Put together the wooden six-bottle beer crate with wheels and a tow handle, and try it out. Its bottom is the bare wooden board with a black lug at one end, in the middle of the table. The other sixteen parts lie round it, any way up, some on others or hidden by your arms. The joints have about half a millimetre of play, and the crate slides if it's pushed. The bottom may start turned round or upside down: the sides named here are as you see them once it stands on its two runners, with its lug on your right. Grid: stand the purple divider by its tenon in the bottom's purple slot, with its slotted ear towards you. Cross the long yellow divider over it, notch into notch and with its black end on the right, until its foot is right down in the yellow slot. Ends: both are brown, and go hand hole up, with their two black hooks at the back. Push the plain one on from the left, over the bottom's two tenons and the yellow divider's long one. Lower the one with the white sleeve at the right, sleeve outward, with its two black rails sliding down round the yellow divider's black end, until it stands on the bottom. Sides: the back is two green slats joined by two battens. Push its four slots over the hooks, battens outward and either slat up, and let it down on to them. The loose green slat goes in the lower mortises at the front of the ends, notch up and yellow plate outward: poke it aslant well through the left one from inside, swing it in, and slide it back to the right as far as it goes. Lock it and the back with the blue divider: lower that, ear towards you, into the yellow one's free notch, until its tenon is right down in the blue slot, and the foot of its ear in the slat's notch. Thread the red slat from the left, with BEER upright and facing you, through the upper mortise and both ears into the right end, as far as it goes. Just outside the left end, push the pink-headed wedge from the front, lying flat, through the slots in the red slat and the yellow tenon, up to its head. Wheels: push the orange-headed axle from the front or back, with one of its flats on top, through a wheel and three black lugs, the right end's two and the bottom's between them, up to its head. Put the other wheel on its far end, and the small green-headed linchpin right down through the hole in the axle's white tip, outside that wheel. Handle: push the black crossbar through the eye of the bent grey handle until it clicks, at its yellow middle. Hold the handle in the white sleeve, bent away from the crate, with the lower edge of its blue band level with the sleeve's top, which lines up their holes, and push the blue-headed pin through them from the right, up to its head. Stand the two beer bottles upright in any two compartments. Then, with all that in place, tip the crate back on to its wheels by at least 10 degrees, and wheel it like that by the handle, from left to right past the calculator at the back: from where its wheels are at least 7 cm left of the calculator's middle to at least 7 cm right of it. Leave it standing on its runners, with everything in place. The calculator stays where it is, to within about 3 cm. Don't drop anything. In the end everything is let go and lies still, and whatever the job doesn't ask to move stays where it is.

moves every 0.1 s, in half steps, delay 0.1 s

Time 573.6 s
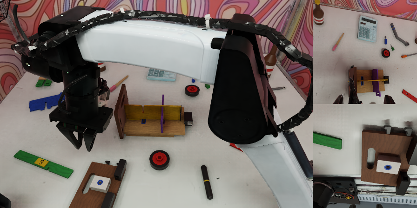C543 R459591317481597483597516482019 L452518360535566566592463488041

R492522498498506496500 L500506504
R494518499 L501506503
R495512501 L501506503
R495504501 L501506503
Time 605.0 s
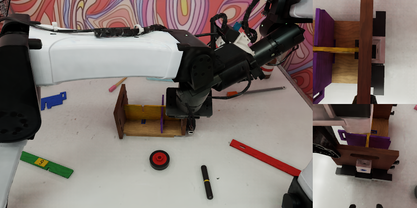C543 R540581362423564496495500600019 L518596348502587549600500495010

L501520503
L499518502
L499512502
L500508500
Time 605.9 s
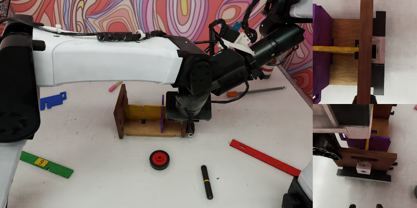C543 R540581362423564496495500600019 L518599348503587549600500495010

L502504501
L502504501
hold
L501504503
L501504503
hold
L502504501500500500532
L500504500500500500532
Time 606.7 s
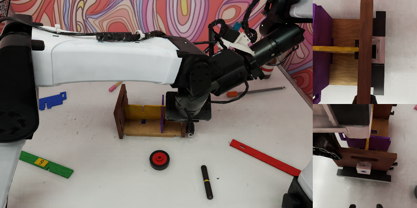C543 R540581362423564496495500600019 L518599348503587549600499495013

L500504500500500500524
L494504499
L494502499
L494502499
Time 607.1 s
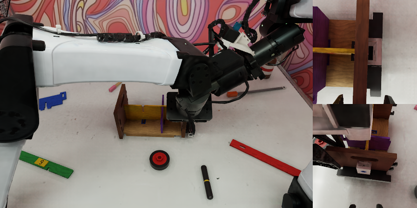C543 R540581362423564496495500600019 L519599349504587550600498495040

L494502499
L494502499
L496490491
L497478482
L499470478
L504458477
L508448479
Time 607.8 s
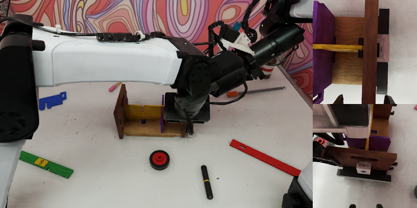C543 R540581362423564496495500600019 L517599348501587549600501495040

L509444477503500495500
L507444476503500495500
L504444477504498493500
L498444483504498493500
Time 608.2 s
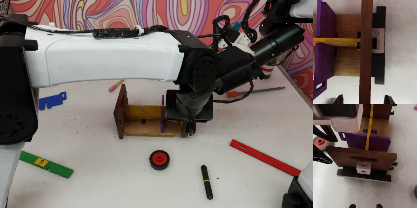C543 R540581362423564496495500600019 L517595345501588548600502494040

L494444487504498493500
L487446499506496494500
L480450507507494492500
L477456512508494493540
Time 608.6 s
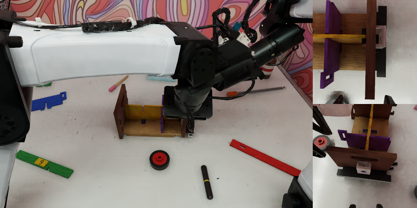C543 R540581362423564496495500600019 L516591343501588548600502494040

L473464514507494495540
L467472520509494496524
L468476523508494498500
L471476522511496497500
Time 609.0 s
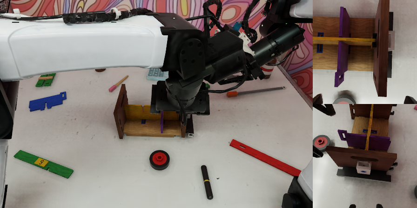C543 R540581362423564496495500600019 L511589345501587549600502496082

L475472523511498497500
L463472527511496497500
L454468536514496496500
L437468544515494497500
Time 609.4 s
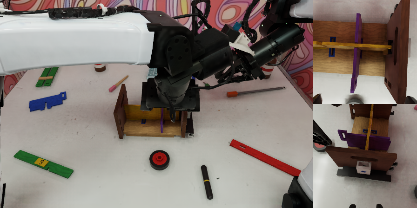C543 R540581362423564496495500600019 L506588347499587550600502498083

L431466550518494497500
L430466552518494497500
L456472539516498496500
L458474540515498497500
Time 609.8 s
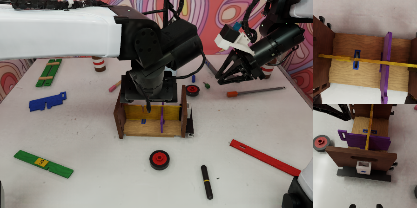C543 R540581362423564496495500600019 L493586354496585553600503503083

L453478542515498497500
L434480550517496498500
L450476543515496497500
L453472545518498497500
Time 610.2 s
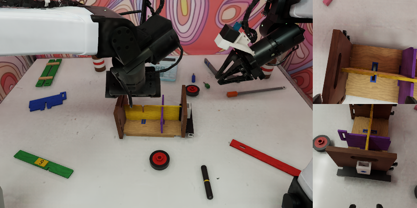C543 R540581362423564496495500600019 L483586359494583556600503506083

L452476546518498497500
L434484550517496498500
L452480544517496498500
L456478544517498498500
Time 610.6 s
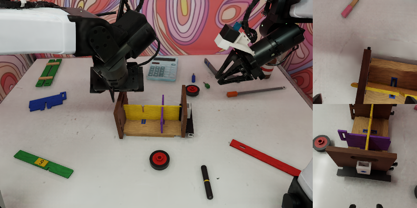C543 R540581362423564496495500600019 L473585365492580559599503509083

L454480547517498498500
L438486552517496498500
L452482544515498497500
L457482542518500497500
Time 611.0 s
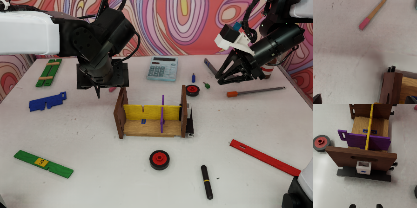C543 R540581362423564496495500600019 L462586371488578562599505514083

L458484545518502497500
L445490551518500497500
L459486546516500496500
R486498504503498499500 L464486546517502494500
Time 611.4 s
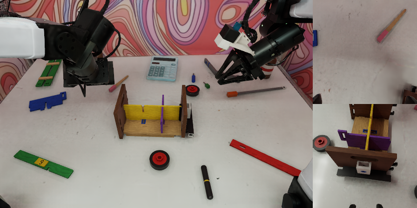C543 R540581362423564496495500600019 L451587376484575564598506517083

R473496507506496497500 L463486548517502494500
R462494510511496497500 L445490554517500494500
R465492508509496496500 L462486545517500494500
R455488511514496496500 L466488547519504495500
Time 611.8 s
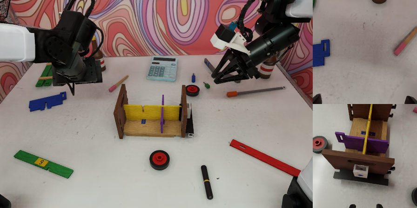C543 R537581363423564497493497600019 L441589381482573566598506521083

R443488515517496494500 L464490551519504495500
R426486519521494491500 L451492557521502496500
R443490518517496491500 L462488550519502495500
R445490523518500492500 L466494550518504497500
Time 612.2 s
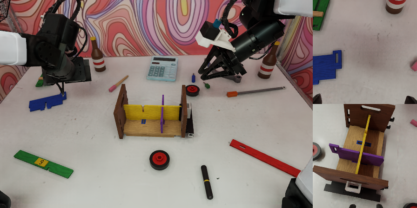C543 R528579365424565498488489599019 L431591386480570569597504524083

R441488530521500491500 L463502555518504497500
R428484532527498490500 L446512561517500498500
R439484525523498492500 L462512550514502499500
R441482530524500491500 L465512552514504499500
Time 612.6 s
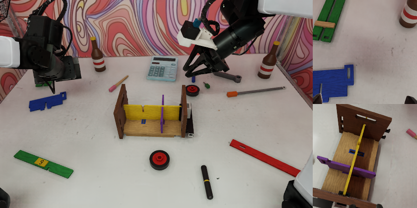C543 R518577367426568501484481597019 L421592392478567571596503527083

R439482534526500492500 L462510554517504498500
R427478538528498491500 L445516563519500499500
R438488531523498492500 L459514550515502497500
R439496534521500491500 L464512551517504498500
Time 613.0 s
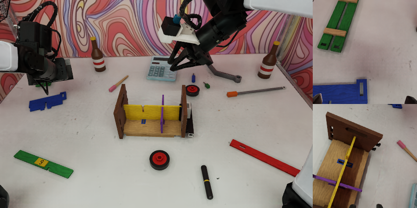C543 R508573369428569507480470593019 L412597397475564573595503530083

R436506539520502489500 L461508556519504499500
R422504543523500488500 L445516563521502500500
R436504534518500492500 L460512553516502500500
R445504535518502492500 L466506554519504499500
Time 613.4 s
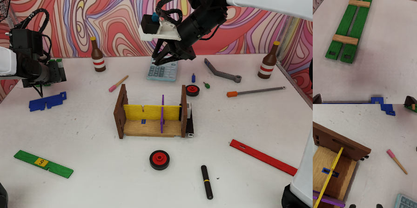C543 R497571372430571511476461589019 L403602402473562574595502532083

R453506533516502493500 L472494556521504500500
R452504535517502494500 L467494557521504500500
R452506527515500495500 L466492554521502500500
R460508525513502494500 L474486552521502500500
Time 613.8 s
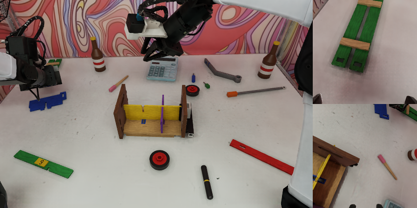C543 R491569375432571516473456586019 L396607405472561574594502534083

R466508527512502495500 L482482550521504500500
R470510524509502496500 L487482546518504501500
R474512522509502496500 L489484542518504501500
R475512520509502496500 L490486541515504502500
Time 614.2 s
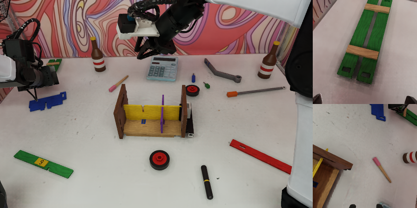C543 R487568376433572518472452583019 L392608408471559576594501535083

R473512519508502498500 L491486539515504502500
R472510521508502498500 L490486538515504502500
R475510520508502498500 L492484534516504500500
R478510517506502497500 L495484532513504501500
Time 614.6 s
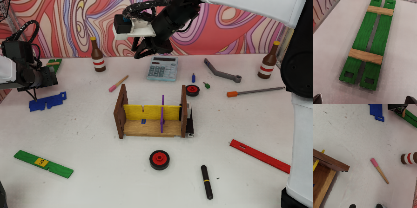C543 R485568377433572519471451582019 L390609409470557576594501535083

R484510516 L501480531513504501500
R485512514 L503480530512504500500
R486516513 L503480530512504500500
R487518511 L504482528512504500500
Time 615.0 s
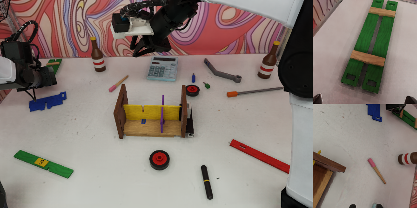C543 R484568378433572521471450581019 L389609410470557577593501536083

R488514512 L505486524510504499500
R492506509 L504492514507504500500
R496498507 L502494508
R498494503 L502496504
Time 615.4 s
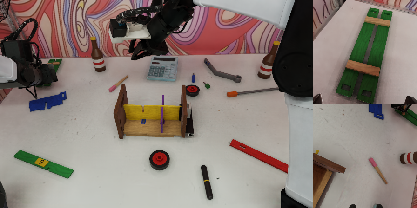C543 R483570379435573521470450581019 L389607413472553580594499534083

R497496501
hold
hold
hold
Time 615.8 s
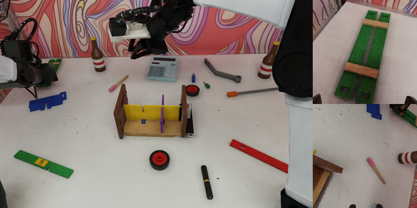C543 R482570379434572522471449581019 L390607414472553580594499533083

hold
L495510513500506500500
L488520528500514500500
L479534548499522502500
L474542557499528502500
L482534547499528502500
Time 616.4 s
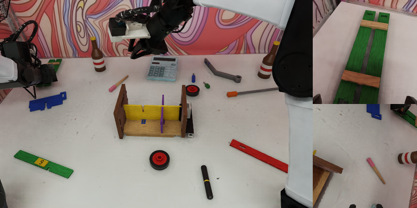C543 R482570379434572522471449581019 L387611419477553582596499528083

L491528543500528500500
L498520538500526500500
L499520537500522500500
L503524527498516499500
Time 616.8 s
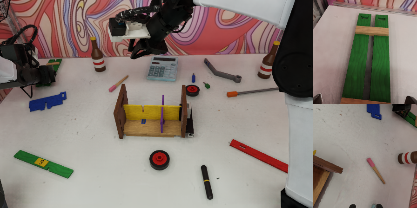C543 R482570379434572522471449581019 L383615427486552584599499516083

L506526517497510498500
L509524512497506498500
L507520511497504498500
L508518509
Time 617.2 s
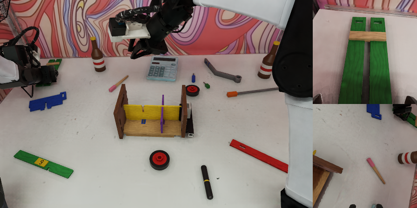C543 R482570379434572522471449581019 L383617431490551585599499512083

L507518511
L507520511
L507520508
L507518504494502499500
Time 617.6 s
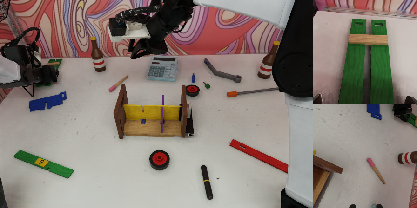C543 R482570379434572522471449581019 L383618433490551586599500512083

L508514498494502499500
L508512498494502499500
L507512495
L507512495
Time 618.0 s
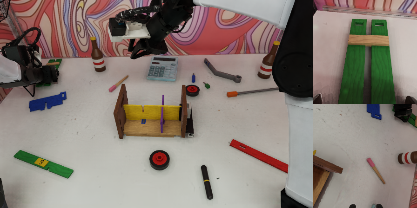C543 R482570379434572522471449581019 L382619434490551585599500512083

L506510497
L506508497
L505506499
L504504500
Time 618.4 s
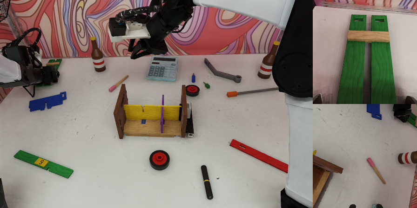C543 R482570379434572522471449581019 L383620433490553584599499512083

L504502500
hold
hold
hold
hold
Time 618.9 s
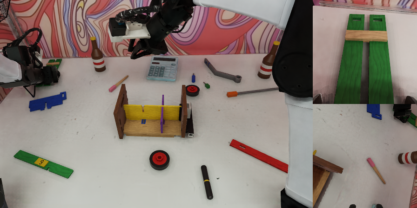C543 R482570379434572522471449581019 L383620433491553584599499511083

hold
L498502499500500500460
L498502499500500500460
L498502499500500500460
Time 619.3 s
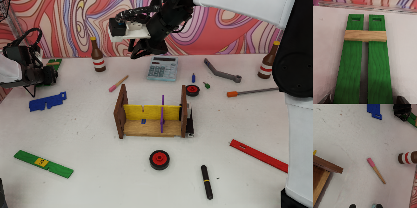C543 R482570379434572522471449581019 L383620433491553584599499511060

L497502498500498500460
L497502498500498500460
L498502499500498500460
hold
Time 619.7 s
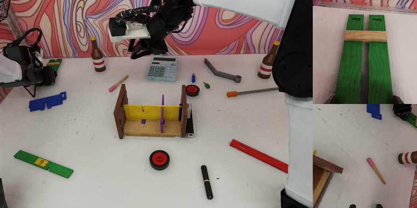C543 R482570379434572522471449581019 L384620433491553584599499511056

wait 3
L513484494
L530468488500500500490
L550448485500504500490
L566426485503508499490
L572406491504510500490
L546408497509506501490
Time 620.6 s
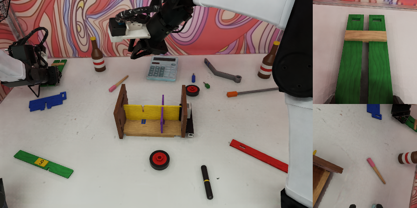C543 R482570379434572522471449581019 L391619432493555583600500508056

L538396499513506501490
L539392497513506501490
L548386493513508501490
L537396496513506501490
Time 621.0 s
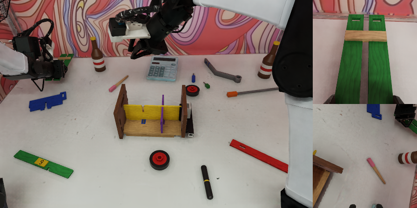C543 R482570379434572522471449581019 L399611431498554584600500503056

L546392492514508499490
L546396488513510501490
L551392484513510501490
L557382482516512500490
